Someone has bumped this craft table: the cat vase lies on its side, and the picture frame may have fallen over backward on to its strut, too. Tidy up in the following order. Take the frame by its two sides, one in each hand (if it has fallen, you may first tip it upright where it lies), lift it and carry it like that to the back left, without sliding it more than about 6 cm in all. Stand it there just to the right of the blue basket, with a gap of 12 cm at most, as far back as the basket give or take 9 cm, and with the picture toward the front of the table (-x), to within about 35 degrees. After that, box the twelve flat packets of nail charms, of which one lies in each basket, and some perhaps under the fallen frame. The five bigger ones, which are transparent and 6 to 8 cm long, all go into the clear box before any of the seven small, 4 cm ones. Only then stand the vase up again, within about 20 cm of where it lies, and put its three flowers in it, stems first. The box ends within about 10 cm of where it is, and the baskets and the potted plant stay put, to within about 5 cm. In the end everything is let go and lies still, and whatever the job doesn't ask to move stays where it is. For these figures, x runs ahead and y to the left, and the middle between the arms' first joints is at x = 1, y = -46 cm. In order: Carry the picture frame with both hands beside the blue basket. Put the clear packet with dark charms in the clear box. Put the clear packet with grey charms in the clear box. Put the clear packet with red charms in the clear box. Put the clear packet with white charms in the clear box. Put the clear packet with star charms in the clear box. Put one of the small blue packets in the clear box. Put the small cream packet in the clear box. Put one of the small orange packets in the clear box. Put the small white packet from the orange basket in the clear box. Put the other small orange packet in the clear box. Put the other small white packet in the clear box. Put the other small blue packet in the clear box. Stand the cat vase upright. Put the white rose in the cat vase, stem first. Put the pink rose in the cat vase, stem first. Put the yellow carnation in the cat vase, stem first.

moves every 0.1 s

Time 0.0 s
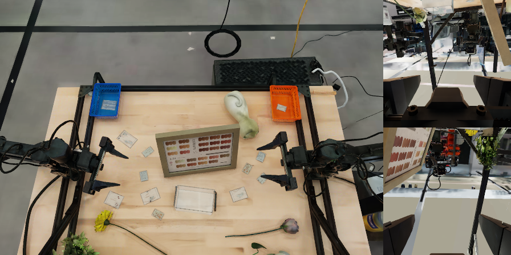C566 R549709313400497493507506400080 L444711307597501477523493597080

R498503505498499497475 L504503504498499503474
R497506509496498494475 L508504509496497506474
R497505508496498494485 L508504509495497506484
R497506508496498493500 L507504508495497505500
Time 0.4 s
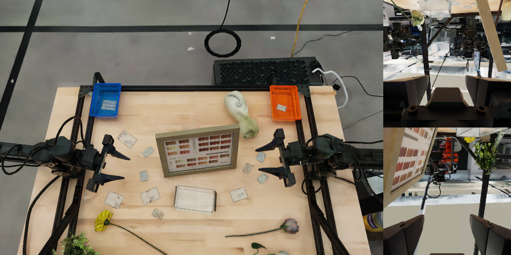C566 R548711317400504492508500400056 L446712309598506480520499598054

R496507511496498493500 L508506510495496506500
R496506511496497492500 L509506510495496507500
R497506511496497492500 L509505510495497507500
R497506511496498493500 L509505510495497507500
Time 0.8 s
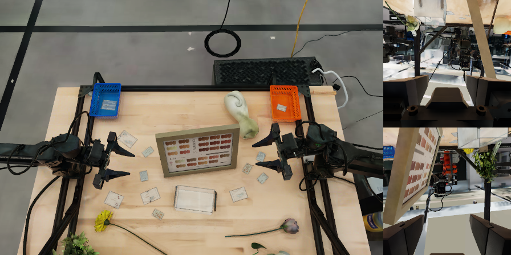C566 R547714321402514488511493401056 L450715313598514484515507599054

R496508511495498493500 L509506510495496507500
R496507511495498492500 L510506510495496507500
R496506511496498492500 L509505511495496506500
R496506510496497493500 L509505511495496506500
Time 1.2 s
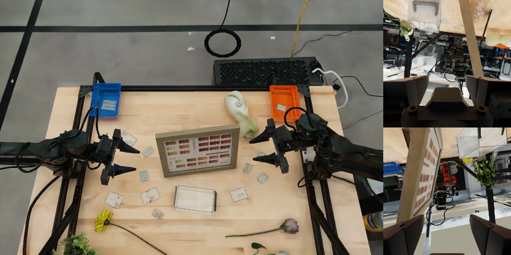C566 R545717325404523485512486402056 L453717317597521487510515598054

R496507511496498493500 L509506510494497507500
R496507511496498492500 L509506510495497507500
R497506510496498493500 L509505510495497507500
R498503507497498496500 L506503506497498504500
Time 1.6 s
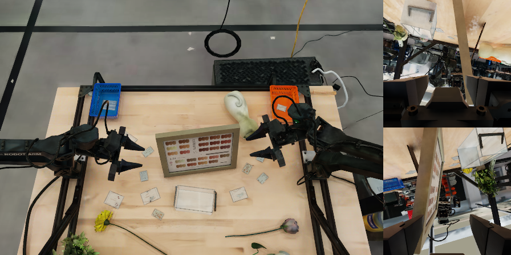C566 R544721330408533480512477404056 L457721321594532490503523597054

R498503506497499496500 L505503506497497504500
R497504506498499495500 L505504506497497504500
R497505507498498495500 L506503508497497504500
R498504507498498496500 L506504507497498504500
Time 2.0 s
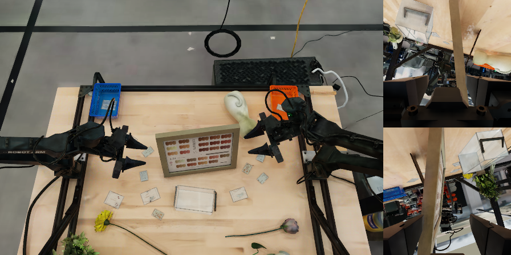C566 R543723333410538477512472405056 L459722323593537491498527596054

R498503506497499496500 L506502506497498504500
R498503505497499496500 L505503505497498504500
R498502505498499497500 L504502505498499503500
R499501504 L502502503
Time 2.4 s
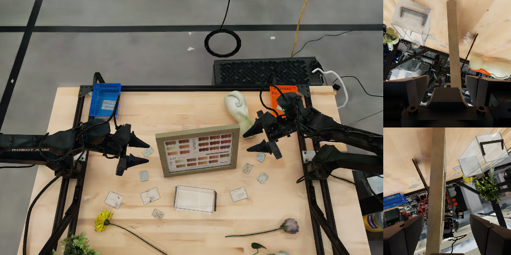C566 R542724335413542475512468406056 L460724325591541492495531595054

R499502503499499498500 L502501502499499502500
R499502503499499497500 L503502503498499502500
R498501504499499498500 L504501504498498502500
R499502503499499498500 L504502504498498502500
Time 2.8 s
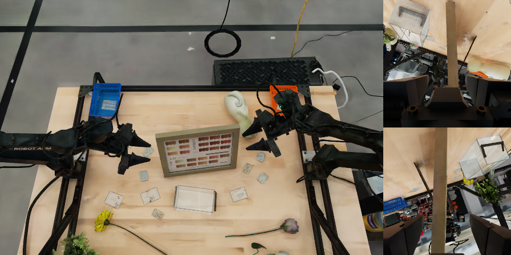C566 R542725336414544473512466407056 L461724326590543492493533594054

R499502504499499497500 L504501504499499502500
R499502504498499497500 L503503504498499503500
R498502504498499498500 L503502504498498503500
R498502503499499498500 L503502504498498503500
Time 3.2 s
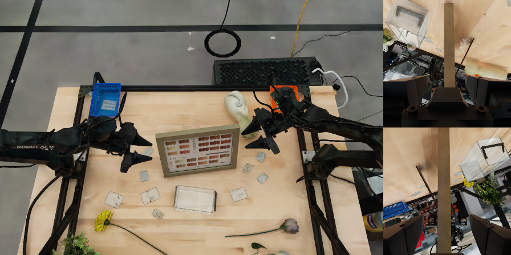C566 R542726338416546471512464408056 L462725327589546493490534593054

R498502503499499497500 L503502504
R498501504499500497500 L504502504499499502500
R499501503 L503502503
L501500502
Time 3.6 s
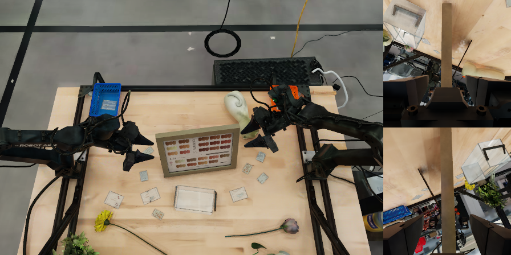C566 R541727339418549471511462408056 L464726328587548493488535593054

hold
hold
hold
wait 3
R496501499 L504501500
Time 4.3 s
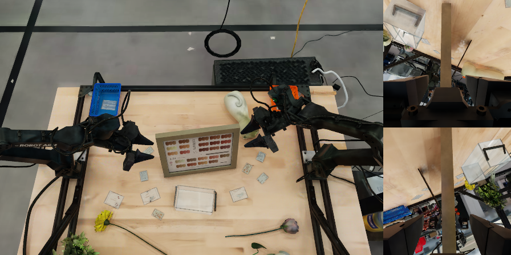C566 R541727339418549471511463408056 L464726329587549493487536593054

R494503499 L508503499
R493505497 L509503500
R494504497 L507503500
R494504498 L506503500
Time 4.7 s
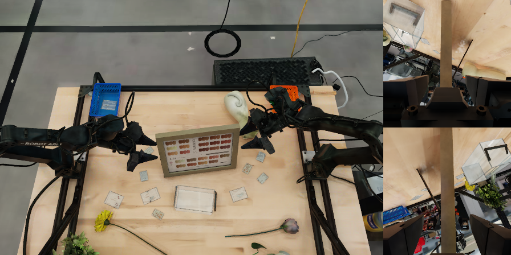C566 R538728338418549471511463408056 L467727329587548493488535593054

R495503498 L505503500
R496503498 L505503500
R496503499 L505502500
R496503499 L505503500
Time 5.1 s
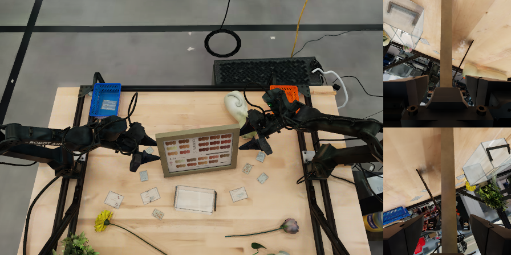C566 R537729338418549471511463408056 L469728328587548493488535593054

R496502499 L505502500
R496503498499499500500 L504502500
R496503498 L504503500
R496502499 L504503500
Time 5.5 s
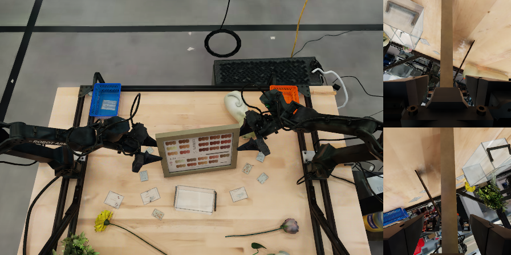C566 R535730337418549470512462408056 L470729328587548493488535593054

R496502498 L505502501
R496503499 L505501500
R496503499 L505502500
R496503498 L505502500
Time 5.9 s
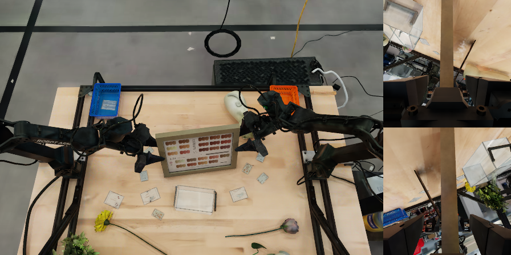C566 R533731337418548470512463408056 L472730328587549493488535593054

R498502499 L503502500
hold
hold
hold
hold
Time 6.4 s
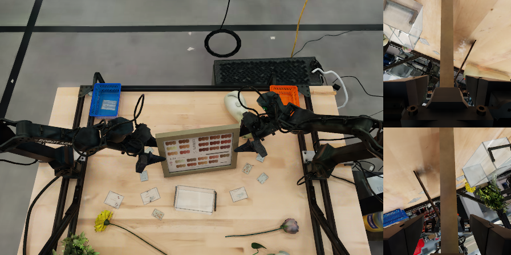C566 R533731336418549470512462408056 L473730328587548493488535593054

R500500500500500500460 L499501500499500500460
R500500500500500500460 L500499500499500500460
R500501500500500500460 L500500501500499500460
R500500500500500500477 L500500500500500500477
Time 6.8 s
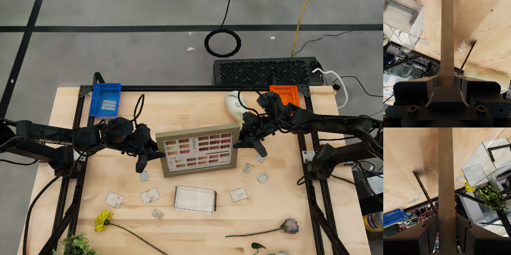C566 R533731336418548470512462408019 L473730328587548493488536593019

R500500500500500500482 L500500499500500500481
R500500501500501500482 L500500500500500500481
R500500500500500500482 L500500501500500500481
hold
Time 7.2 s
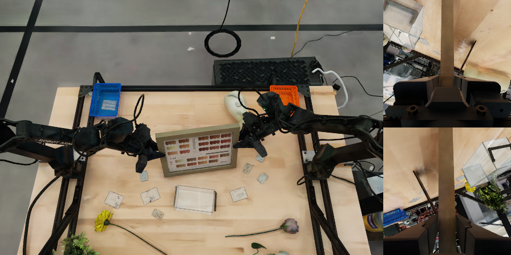C566 R533731336418548470512463408019 L473730328587548493488536593019

hold
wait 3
R498488503 L498488504
R496477507500501500490 L496477507
R494480510 L495481511
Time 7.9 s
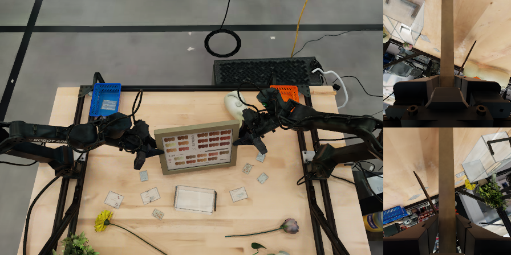C566 R532726338418549470511462408019 L472725330587549492488537592019

R494492511 L494493512500501500490
R493498511500501500490 L494499514
R493498511 L493498513500502500490
R494497509500501500490 L494498511
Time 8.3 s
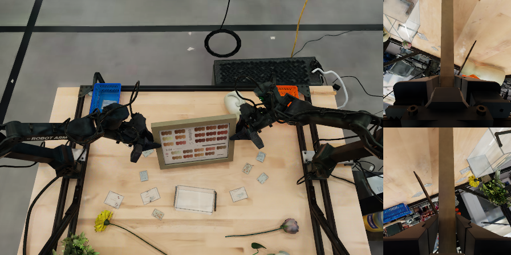C566 R530725342418549471510462408019 L469724335587549491489537592019

R494498510500502500490 L495498511
R494499511 L494500512
R494499512 L494499513500501499490
R493498512501501501490 L494499514
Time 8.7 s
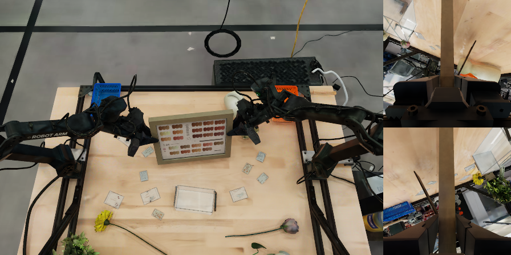C566 R527725346417549472509462408019 L467724340587548490490537592019

R494498509 L495499512500501500490
R495499509500501500490 L495498511
R494499511 L494498512501501500490
R493499511500501500490 L494499514
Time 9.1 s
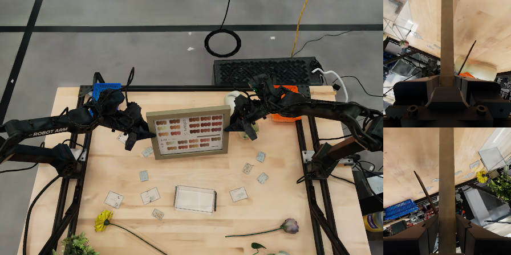C566 R525725349417549473508462408019 L465724344587548489491537592019

R493499511 L494499514500502499490
R494499510500501500490 L495499511
R494499510 L495499512
R494499510500501501490 L494499512
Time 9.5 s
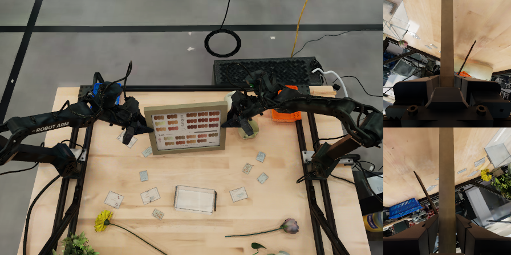C566 R523725354417549474506462408019 L462724349587548487493537592019

R493499511 L494498514500501500490
R493499511501502500490 L494498514
R495498510 L495498512501501499490
R494499509 L495499511
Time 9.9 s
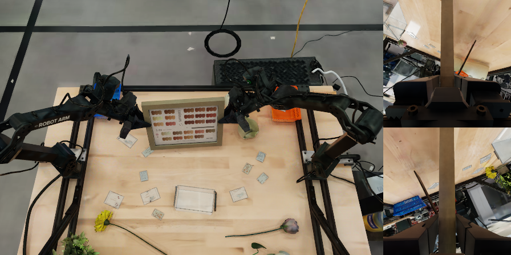C566 R520725358416549476505462408019 L460724354587548486494537593019

R493499510500501501490 L494499513500501500490
R493499512 L494498514
R493499512 L494498514501501500490
R495499510500501500490 L495498512
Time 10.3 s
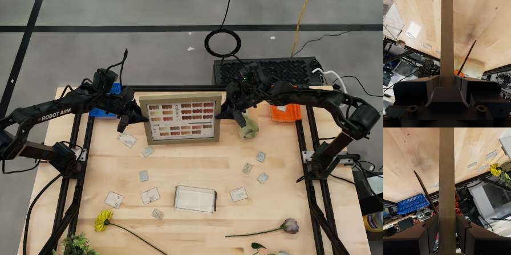C566 R518725362416549477504462408019 L458724359586548485495537593019

R494499510 L495499512500501499490
R494499510500501500490 L494499513
R493499512 L494498514500501499490
R493498511500502500490 L494498514
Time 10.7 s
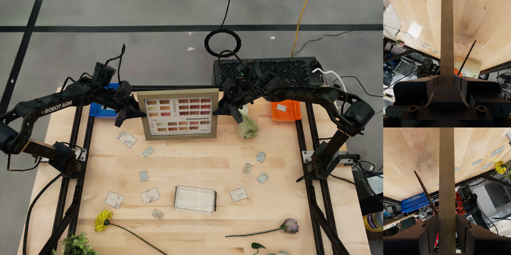C566 R516725366416549478502462408019 L455724364586548484497538593019

R494499509 L495498512500501500490
R494499510 L495498512
R494498511 L495498513501501500490
R493499512500501500490 L494499514501502499490
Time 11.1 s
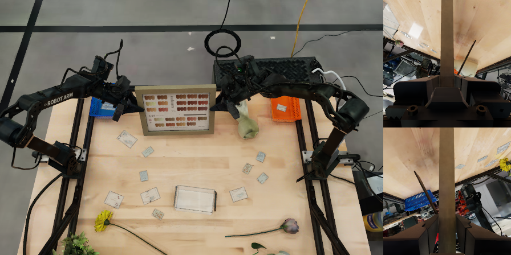C566 R513725371415549479501462408019 L453724369586548483498538593019

R493499512 L494499514
R494499510500502500490 L495499512
R495498509 L495498511
R494499510 L494499512500501500490
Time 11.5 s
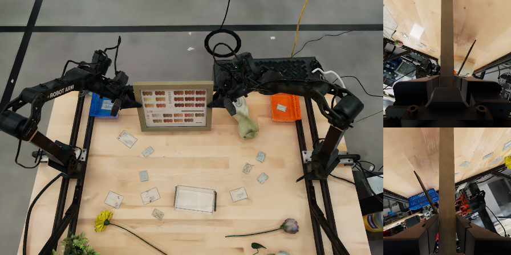C566 R511725374415549480500461408019 L451724374586548481499538593019

R493498511 L494498513
R494499510501501500490 L495498512
R495500508 L496499510500501499490
R496499506 L497499507
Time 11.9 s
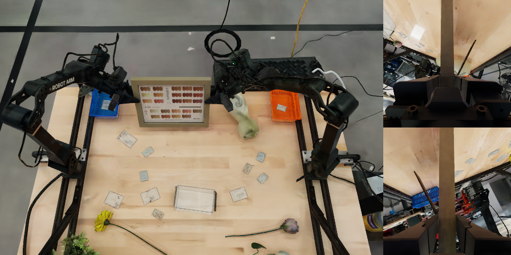C566 R509725378415549481499462408019 L449724378586548481500537593019

R497501506500501500490 L497500507
R497503506 L497502506500501500490
R497504506 L498503506
R497503504 L498502506
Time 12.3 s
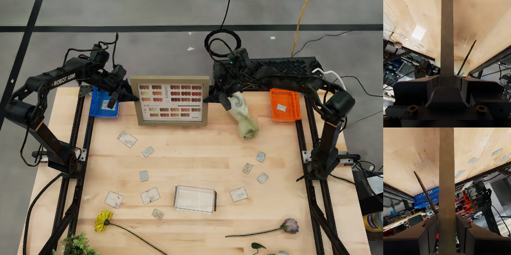C566 R508727380415549481498462408019 L447725381585548479501538593019

R498503504 L498502505
R498502504500501501490 L499502504
R498502504 L498501504
R498502504 L498501504
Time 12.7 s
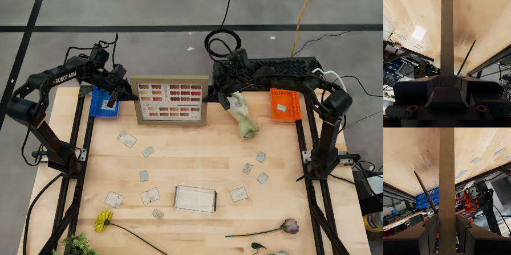C566 R507728381415549482498462408019 L447726382585548479501538593019

R498501503 L499501504
R499502502 L499502503
R499504501 L500503502
R499504500 L500504501
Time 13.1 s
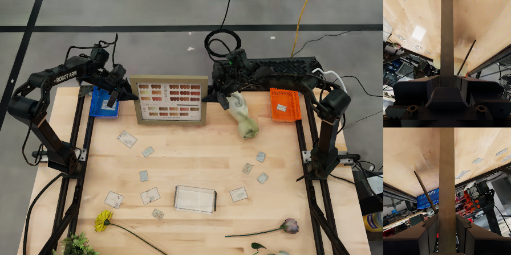C566 R507729382415549482498462408019 L446728383585548479501538593019

R500504501 L500504500
R500504500 L500504500
R500505501 L500504500
R500504501 L500504500
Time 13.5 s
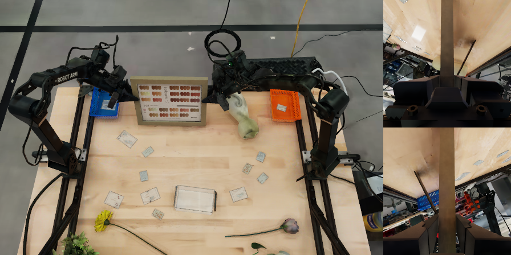C566 R507731382414549482498462408019 L446729383585548479501538593019

hold
hold
hold
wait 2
R500500500500500500518 L500500501500501500540
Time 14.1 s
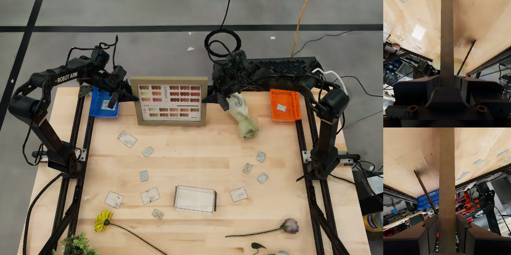C566 R507731382414548482498462408020 L446730383586547479501538592022

R500501499500500499518 L500500500500501500540
R500500500500500500516 L500500501500500500540
L500499500501500500527
L500500500500500500513
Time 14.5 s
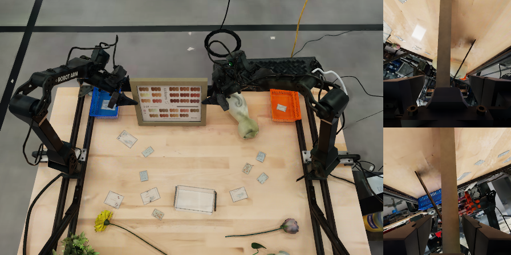C566 R507731382414549482497462408036 L446730383586547479502538593069

L500499500500500500506
hold
hold
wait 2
R505497500 L495497501
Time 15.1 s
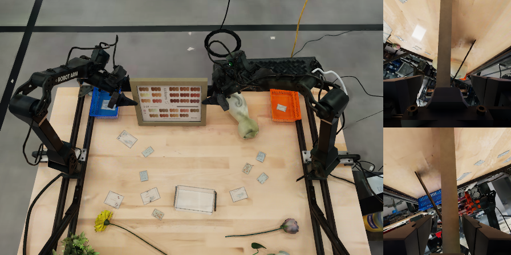C566 R507731382414549482497462408036 L446730383586547479502538592072

R510495502 L490494502
R513493502 L487493504
R509495501 L492496502
R509495500500501499500 L491498502501501501500
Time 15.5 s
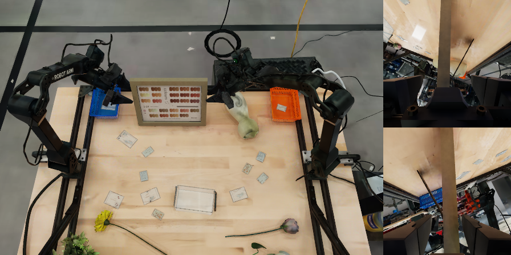C566 R511729383414549482497461408036 L442727385586547479502538593072

R511494499 L488498502502501503500
R512493498501501499500 L485498504503501503500
R512492498 L486499503501501504500
R511494498501501499500 L488499503501501503500
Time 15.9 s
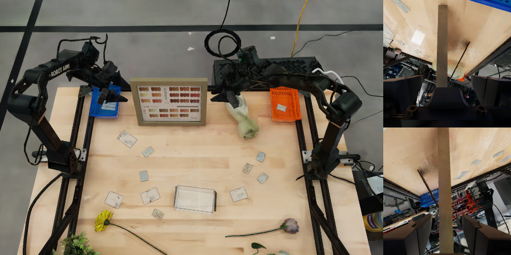C566 R516726382415550484495462408036 L437726386583551479502536593072

R511495496502502499500 L489502503503502505500
R510494493502503499500 L489505502503502506500
R510494492502503498500 L489506503504502507500
R510493492502502498500 L488506503504502507500
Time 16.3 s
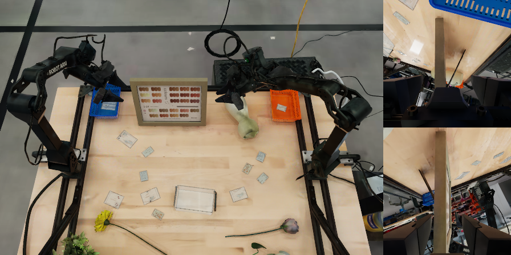C566 R520723380415552488491465407036 L432728387578559479502532595072

R509494493503502499500 L490505503503502507500
R509494492503502499500 L491506503503502507500
R509494492503503498500 L490507502504502507500
R510494491502503498500 L490507503504502507500
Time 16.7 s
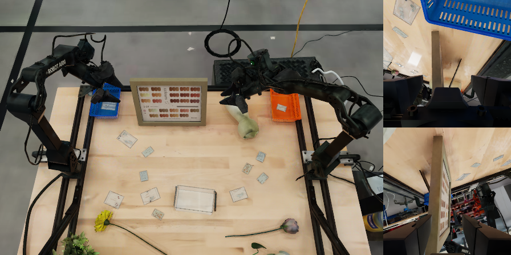C566 R523721376416554493488469406036 L429731388572567480502527596072

R509495490502503498500 L490507503504502507500
R509495492502503498500 L491505503504502506500
R509495492502503498500 L491506502503502507500
R509494491502503498500 L490506502504502507500
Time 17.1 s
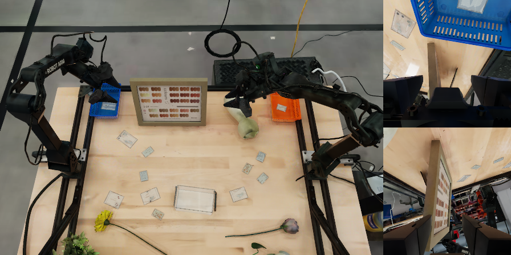C566 R526719373417556497484472405036 L425733389566573481502523597072

R509494491502503498500 L490506503504502507500
R510494491503503498500 L490507502504502507500
R509495492502503499500 L491506502503502507500
R509495492502503498500 L491506502503502507500
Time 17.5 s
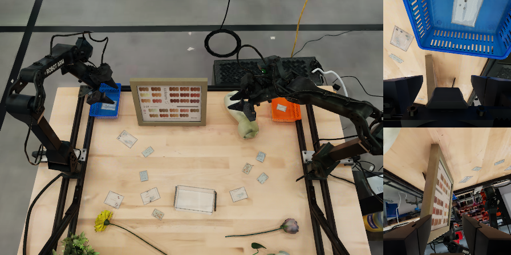C566 R530716369419559502479475405036 L421736390557581483503518598072

R509494491502503498500 L491506503504502507500
R510494491503503498500 L490507503504502507500
R510495491503503498500 L489507503504502507500
R508495492502502499500 L491505502503502506500
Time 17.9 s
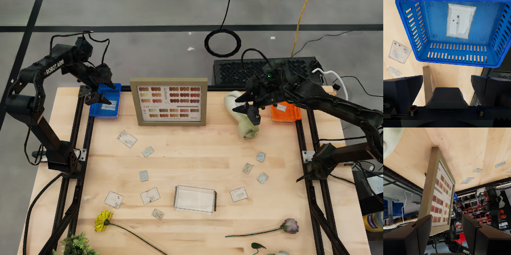C566 R534714366421561507476480405036 L417738391548586486505514599072

R508495492502502498500 L491506502503502507500
R510494492502503498500 L491506502504502507500
R510493491502503498500 L490507503504502507500
R510494492502504498500 L489507503504502507500
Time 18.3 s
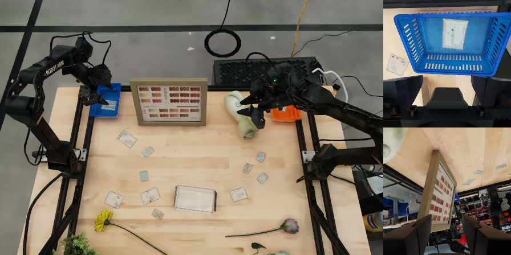C566 R538711362423562512472483406036 L414741392540591489506509599072

R508495492502503499500 L491506502503502507500
R509495492503503499500 L491508502503502506500
R509495491503503498500 L492510502503502506500
R510494491502503498500 L492512502503502506500
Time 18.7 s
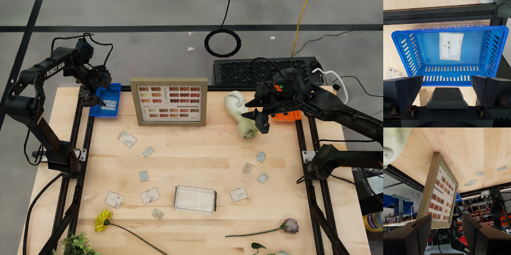C566 R541709359424563516469487406036 L411743392533594491508506599072

R510494491502503498500 L492512502503502506500
R509494492502502498500 L492511501503502505500
R508495492502502498500 L495511501502501503500
R508495493502503498500 L498512500
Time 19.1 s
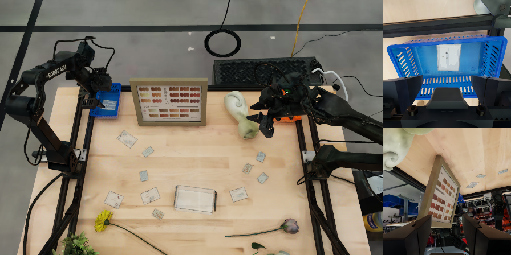C566 R545707355427565521465491407036 L408748393526596494510503599072

R508495493502503499500 L499512500
R507495494502503499500 L499511500
R506495495 L499510500500500501500
R505495495501501499500 L499509500
